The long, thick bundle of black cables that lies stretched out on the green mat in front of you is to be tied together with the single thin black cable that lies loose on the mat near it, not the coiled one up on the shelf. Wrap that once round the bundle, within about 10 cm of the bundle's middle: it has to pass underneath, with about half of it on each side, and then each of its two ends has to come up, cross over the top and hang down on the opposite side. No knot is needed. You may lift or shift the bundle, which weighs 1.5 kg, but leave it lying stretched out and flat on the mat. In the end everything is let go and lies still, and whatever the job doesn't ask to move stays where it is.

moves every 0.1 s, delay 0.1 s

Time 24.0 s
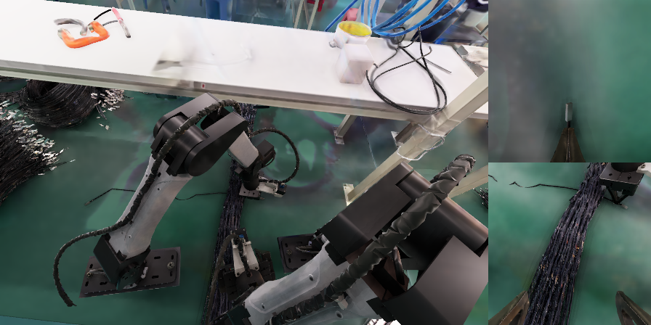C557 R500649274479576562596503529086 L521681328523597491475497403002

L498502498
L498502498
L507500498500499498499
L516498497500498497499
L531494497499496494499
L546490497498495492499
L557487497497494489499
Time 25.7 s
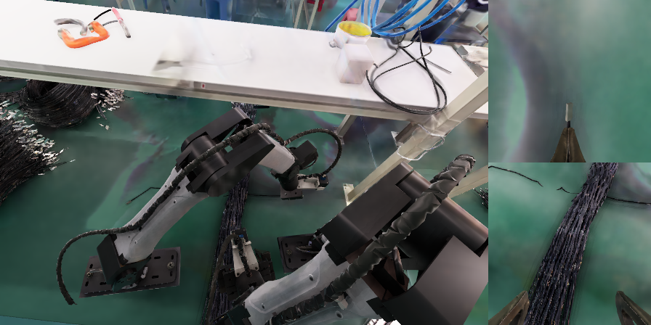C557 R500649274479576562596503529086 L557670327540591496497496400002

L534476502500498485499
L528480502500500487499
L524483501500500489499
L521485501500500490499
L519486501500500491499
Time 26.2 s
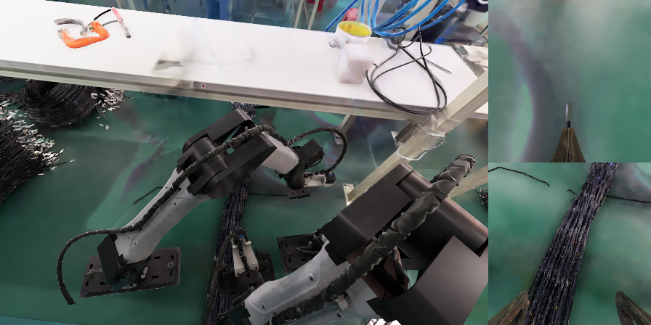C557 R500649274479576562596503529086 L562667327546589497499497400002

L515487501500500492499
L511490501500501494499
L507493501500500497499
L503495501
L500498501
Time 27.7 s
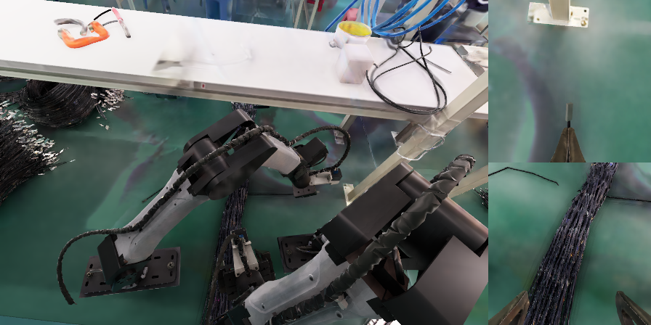C557 R500649273479576562596503529086 L566664327553585496499496400002

L497500501
L498500501
L498500501
hold
hold
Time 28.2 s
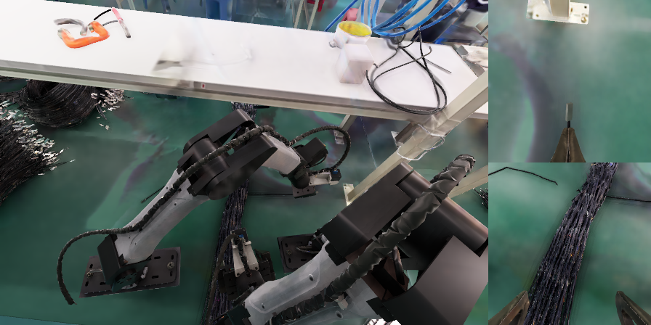C557 R500649274479576562596503529086 L566664327552586496499496400002

hold
hold
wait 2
L494493502501497498499
L488486504502493497499
L474469511504484494499
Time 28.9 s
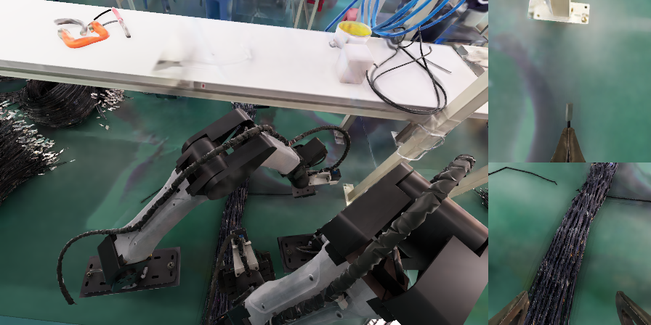C557 R500649273479576562596503529086 L564662326552585497500497400002

L465457520506475492499
L455450531508465490499
L454447541510457488499
L453457544510453489499
L451467544509451491499
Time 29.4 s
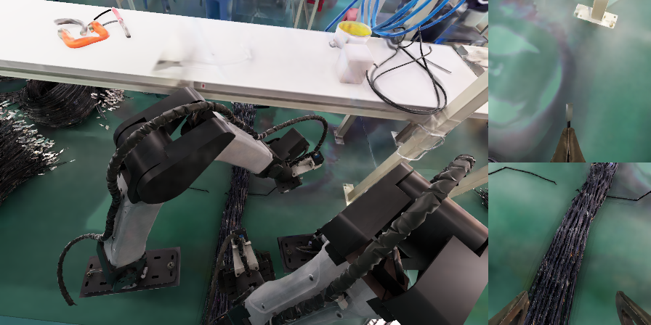C557 R500649273479576562596503529086 L544644333554581525538504407002

L448479543507449493499
L444487541504448494499
L441495539501447494499
L439501537498447494499
L436507533496448494499
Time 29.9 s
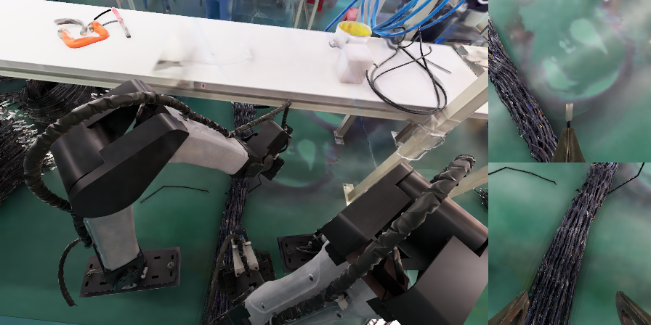C557 R500649273479576562596503529086 L523637347534576556583503445002

L434511529494448494499
L436517522490450492499
L441522516488451490499
L449527511484453487499
L456532507482455485499
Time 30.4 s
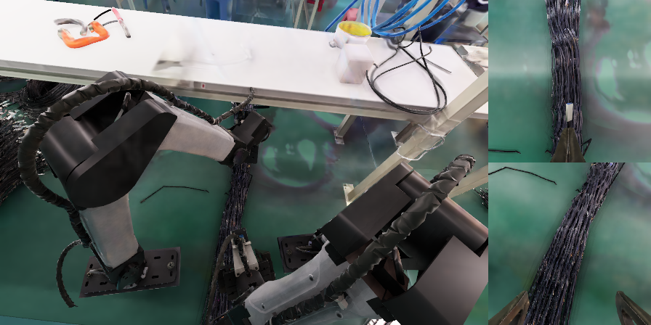C557 R500649273479576562596503529086 L498641355507581558599490502002

L461538504479457483499
L463544499477459482499
L466547495475460481499
L470548493475461481499
L476549489476465482499
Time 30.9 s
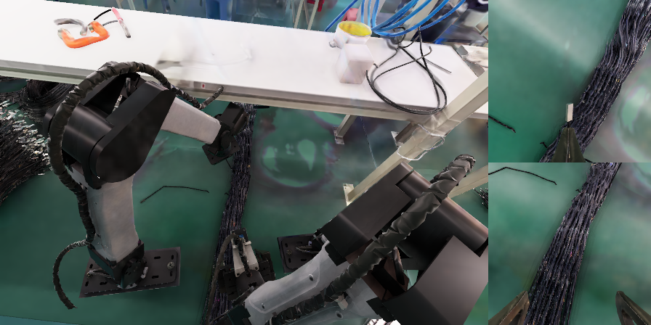C557 R500649274479576562596503529086 L481654357502592539580475555002

L481550486476468483499
L485550483476472484499
L488549483477474485499
L491542484481479488499
L494534486484484491499
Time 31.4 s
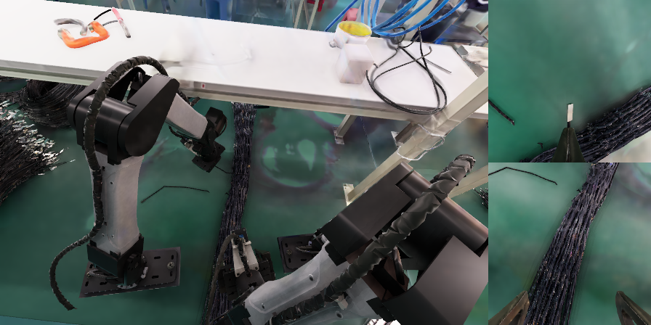C557 R500649273479576562596503529086 L474670352511598517550480584002

L496515489489490494529
L495500491493494497529
L480490485494490504520
L466483478494486509500
L447491470492477517500
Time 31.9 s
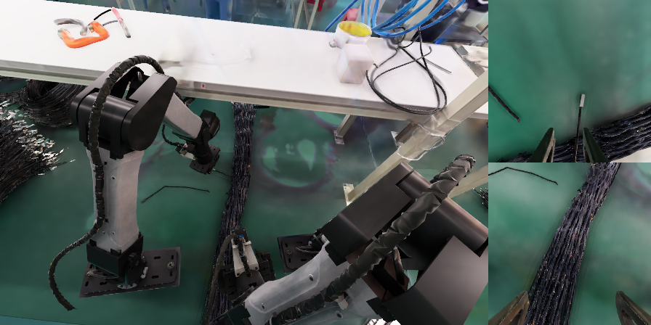C557 R500649273479576562596503529086 L471668349513598514540482590030

L434505464490470524500
L431523464490469526500
L433532465490471526500
L448532474493479521500
L461532480494485516500
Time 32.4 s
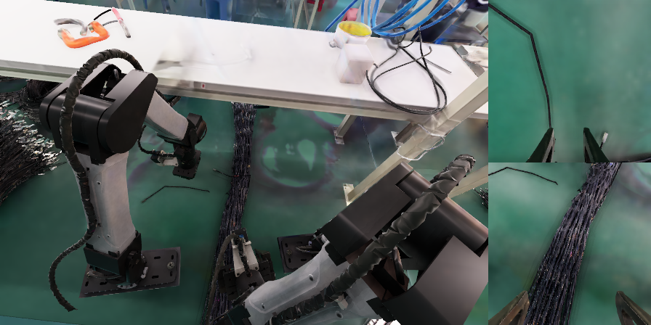C557 R500649273479576562596503529086 L451670340487599508511493599030

L475523485495492511500
L484516489496495508500
L488512489496497506500
L489511488495497505500
L490512486494498505500
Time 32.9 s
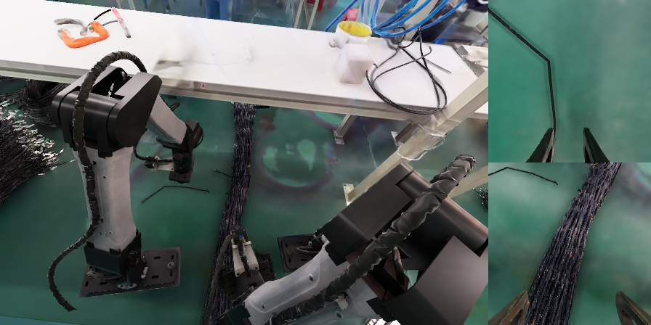C557 R500649273479576562596503529086 L447673340481598508506493600030

L490512485494498505500
L491510487494498504500
L494505490496499502500
L496502494497499501500
L498501496
